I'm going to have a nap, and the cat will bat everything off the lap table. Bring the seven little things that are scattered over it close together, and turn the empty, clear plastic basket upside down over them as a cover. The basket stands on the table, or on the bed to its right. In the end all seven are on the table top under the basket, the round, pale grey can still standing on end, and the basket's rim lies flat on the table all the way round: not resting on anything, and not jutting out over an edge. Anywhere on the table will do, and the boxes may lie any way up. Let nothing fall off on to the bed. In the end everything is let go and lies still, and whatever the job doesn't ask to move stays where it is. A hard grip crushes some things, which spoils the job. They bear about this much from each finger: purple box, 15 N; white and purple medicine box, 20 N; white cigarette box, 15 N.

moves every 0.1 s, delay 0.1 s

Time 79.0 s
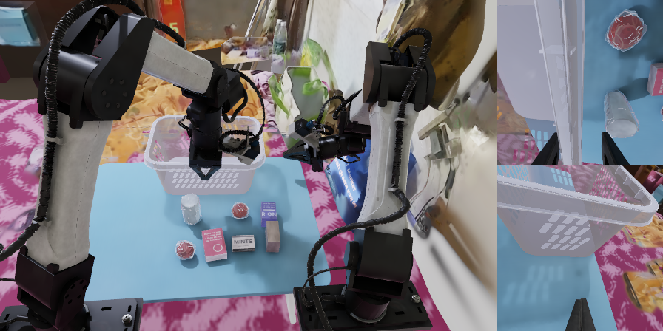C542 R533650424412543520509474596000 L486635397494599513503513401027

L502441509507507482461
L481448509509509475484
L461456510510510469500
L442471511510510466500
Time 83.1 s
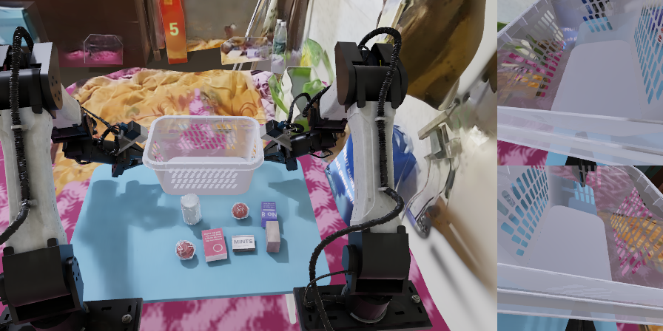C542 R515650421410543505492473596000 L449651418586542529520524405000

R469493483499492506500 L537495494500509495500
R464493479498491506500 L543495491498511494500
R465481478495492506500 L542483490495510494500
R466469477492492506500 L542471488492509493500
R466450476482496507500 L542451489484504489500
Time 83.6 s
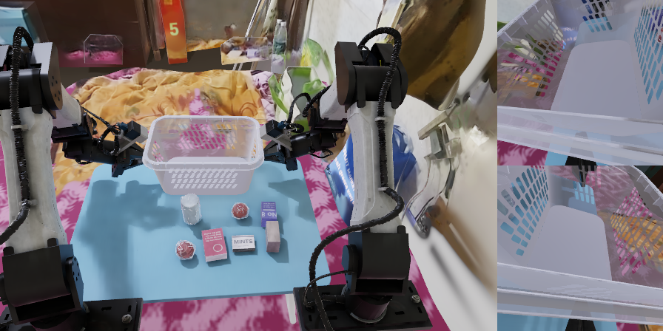C542 R515650421410544504492474596000 L449651417586543528520522405000

R465430477473500508500 L542431491477500486500
R466416479463506511500 L541417493468495481500
R466410482456511513500 L541413492461491477500
R469418479452513515500 L541424487455489475500
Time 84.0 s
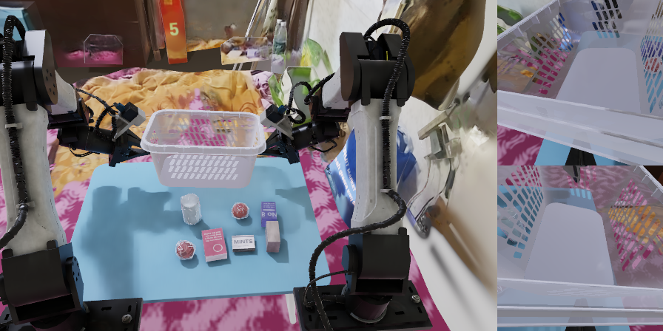C542 R515639419411546502504502600000 L450637416586543527533494406000

R471427475449514516500 L542433482453488473500
R474435471448515517500 L542440477451488472500
R477439467448515517500 L543445472451488472500
R479442465448516516500 L542450469451488473500
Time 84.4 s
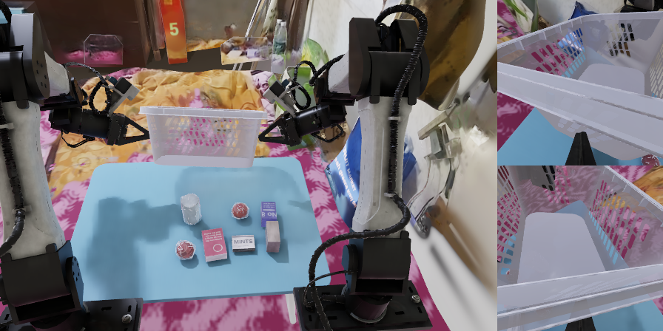C542 R516629416411545503526546585000 L451627413587542527547449428000

R480443466449516516500 L541454468451488475500
R481445466450517516500 L539456468452488477500
R482447466450517516500 L538458469453488478500
R484450465450517516500 L538460468453488478500
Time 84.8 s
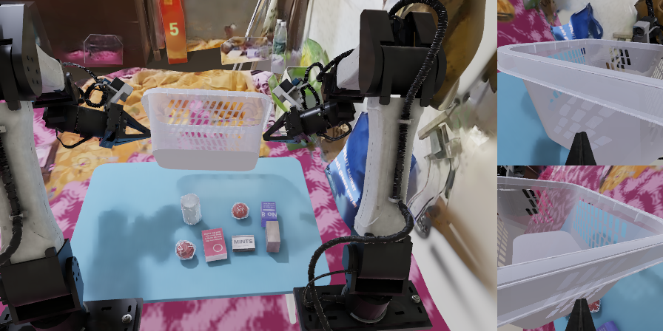C542 R518624409411545504542579546000 L453621405587541526548417472000

R485452464450518516500 L537462467453488478500
R487455463450518515500 L537465466453489479500
R488457462450518515500 L536466467454490480500
R489460463450518515500 L535467467454490480500
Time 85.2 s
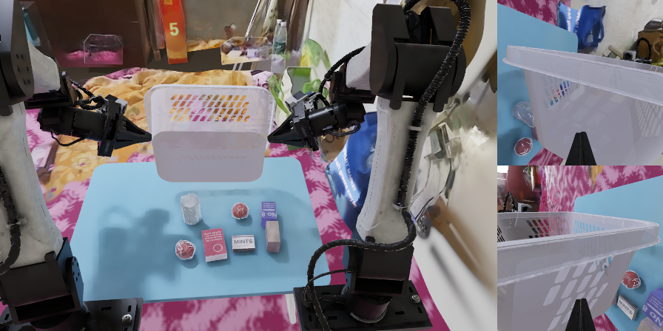C542 R520619402411544505544590495000 L456617397588541524536410524000

R490463461449518514500 L534469467454490481500
R491465462448518514500 L534471466454490482500
R491466462448519514500 L533472466454490482500
R492469462448520514500 L532474466454490483500
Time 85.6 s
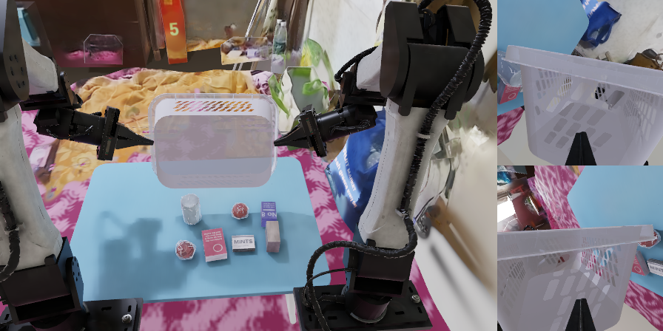C542 R524617394410544505535577447000 L459615389589541520518428567000

R492471461448520514500 L531476467454490484500
R492473462447521513500 L530478467454490485500
R493476463447522513500 L529480467453490486500
R493479463447522513500 L528483467454489487500
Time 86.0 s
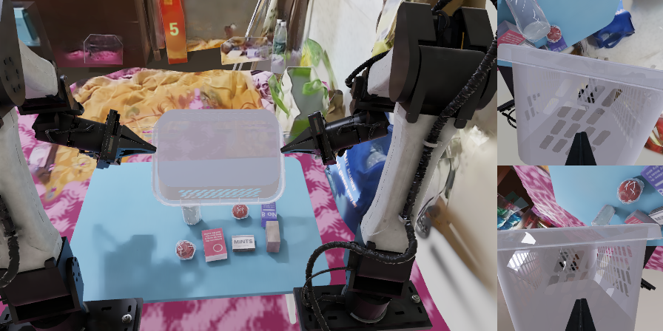C542 R526616385410544506516544412000 L462614381590541515500464593000

R494482463447522513500 L527486468454489487500
R494488466450522512500 L526491470457490489500
R494493468454521512500 L525496474460491490500
R492498472467515512500 L523501477473495491500
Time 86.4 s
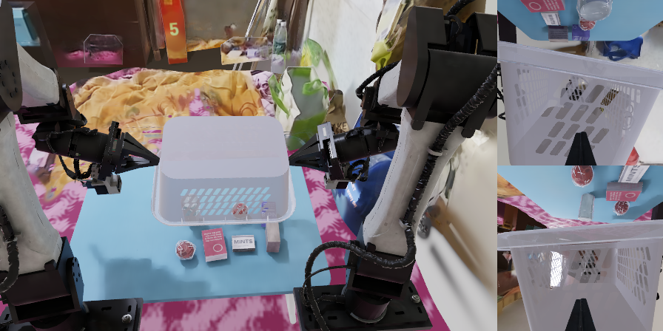C542 R529617378410543508492502400000 L465615374591540511484508598000

R490502476479509511500 L522505479486500493500
R487498482489504510500 L519500486496503494500
R486493486493502509500 L518494492500504495500
R485490488494501509500 L517491495502504495500
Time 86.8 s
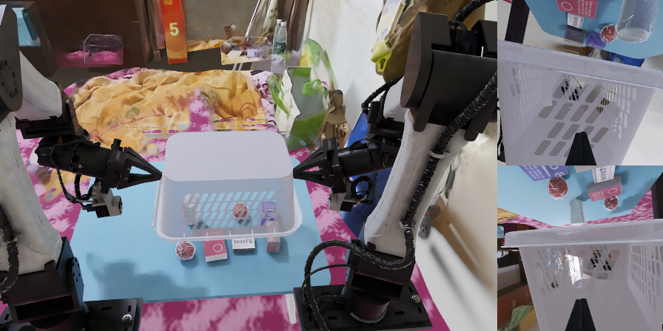C542 R530620375410542510484490402000 L466619370591539510480522596000

R485489488493501509500 L517491495501504495500
R485488488493500509500 L517490494501505495500
R485488487493500509500 L517490495501505495500
R485488487494500509500 L517490495502505495500
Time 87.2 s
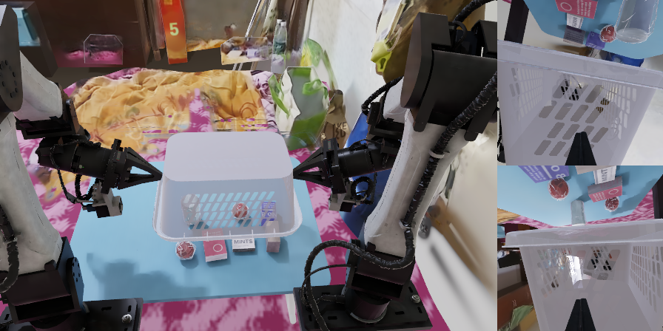C542 R530621375410543510484490402000 L466619370591540510480522595000

R485488487494500509500 L517490494502505495500
R487499493497500502500 L516501502504506503500
R490510500500499494500 L516512509506507510500
R489519499502498489500 L516522510507508515500
R487522496504496488500 L514526509508507516500
R485522492504495488500 L513528506508507515500
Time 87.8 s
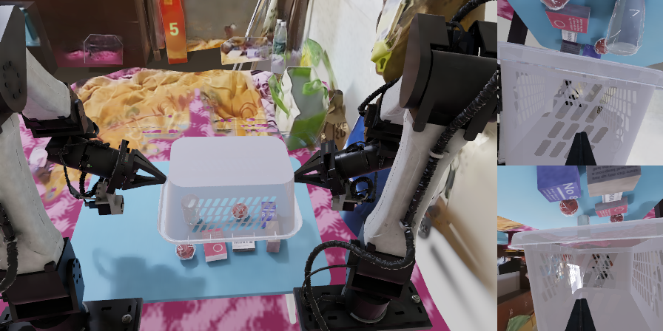C542 R532628377417555511484495401000 L467626372585552508481517597000

R485521492504495489500 L514529504508507514500
R483518494505495491500 L516527505508507513500
R482516496505495493500 L518525506507506511500
R479515495504496500500 L519523505507506504500
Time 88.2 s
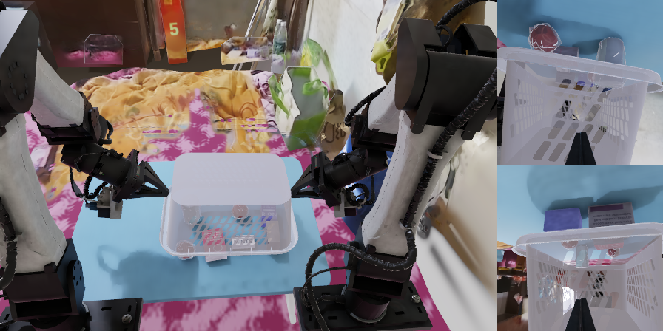C542 R532639376429570509488501401000 L467637372574567506482511598000

R477515494503496507500 L520522504507506497500
R478516489500497510500 L520520501506506494500
R479516486497497511500 L519516500505506494500
R483507490498499509500 L515506503505505496500
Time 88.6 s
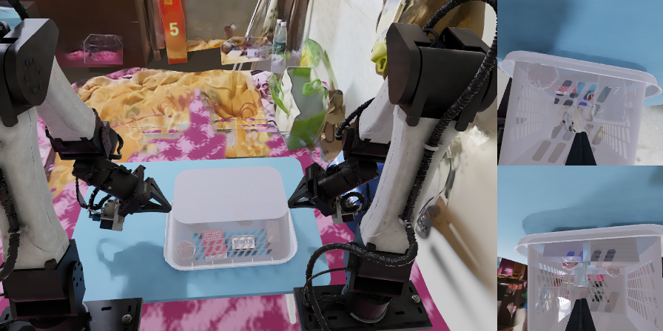C542 R532647375432573509489502401000 L467647370571571504482513598000

R488500493499500507500 L510500505505503497500
R491495494500501506500 L506498505505502498500
R494496495499501504500 L502499505504501500500
R500494491498502503500 L496498501503500501500
R505493488497503502500 L490497497501499502500
R517486482493501497500 L479490490498501507500
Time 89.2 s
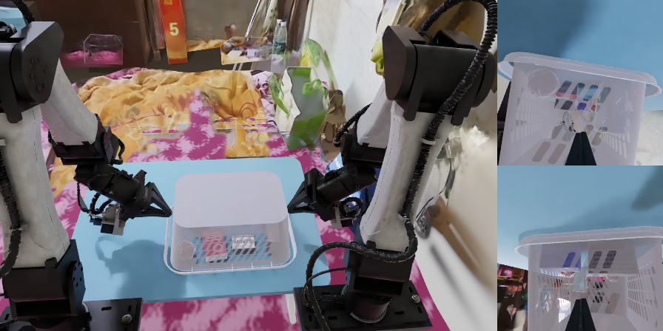C542 R532649375432573508488501401000 L466648370571571504481513597000

R527479478491498491500 L468483484495504513500
R535462484493494481540 L461466486496508523540
R540451491496491473540 L457452493499510531540
R533448494498492475540 L464447500502510528540
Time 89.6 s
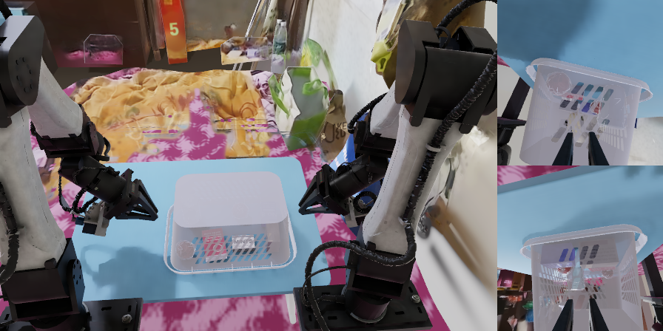C542 R541640375441580504490498401038 L458641368562579500480516597039

R526452494499494481540 L471450500503508523540
R517464493499497488540 L479463501503506515540
R512471498501499493528 L484471505504504510528
R509481498502500495512 L487480505505503508512
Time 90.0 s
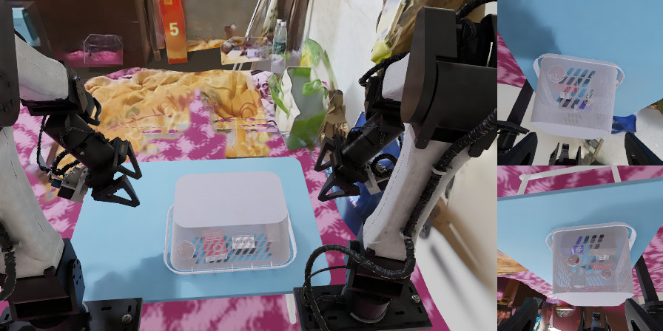C542 R546627377451587504494501400089 L453628370551586500482510598089

R507488497502500496500 L489486505505503508500
R506492496502500496500 L490489503505503508500
R506492497502500496500 L491490504505503507500
R506492498502500496500 L491490505506503507500
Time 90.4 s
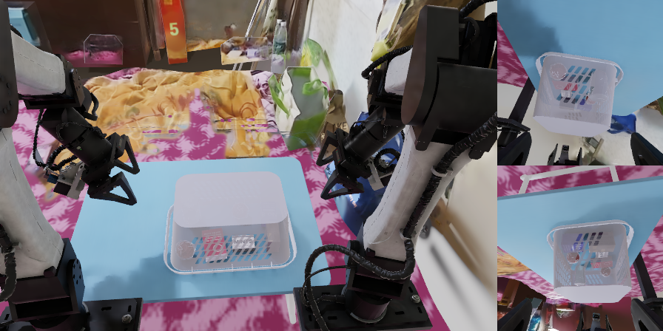C542 R546626377451587503494500400092 L452627370551586500482511598093

R506493498503500496500 L491490506506503507500
R505493499503500496500 L492492506505502506500
R503496499502500497500 L494496504503502505500
L497500501501501503500
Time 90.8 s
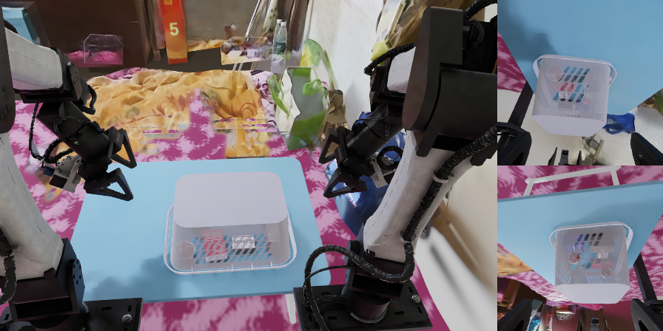C542 R548624377454589506494503400092 L450624372547588503483505598093

hold
hold
hold
hold
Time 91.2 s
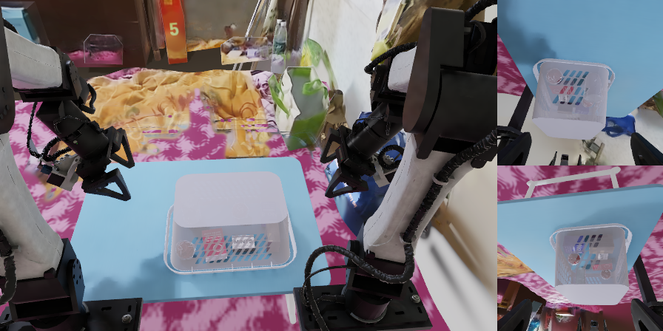C542 R548624377455589506494503400093 L450625371545589503484505599093

hold
hold
hold
hold
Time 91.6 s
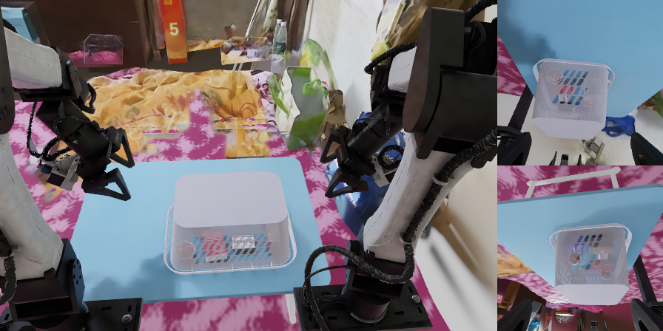C542 R548624377455589506494503400093 L450625372545589503484505599093

hold
hold
hold
hold
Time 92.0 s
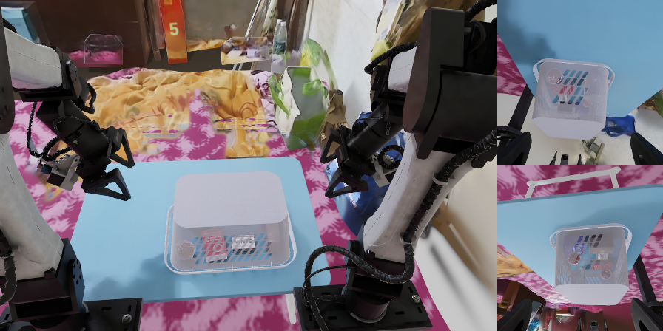C542 R548624377455589506494503400093 L450625372545589503484505599093

hold
hold
hold
hold
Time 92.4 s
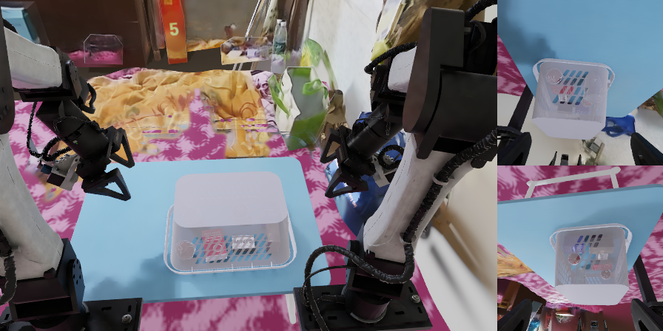C542 R548624377455589506494503400093 L450625372545589503484505599093

done
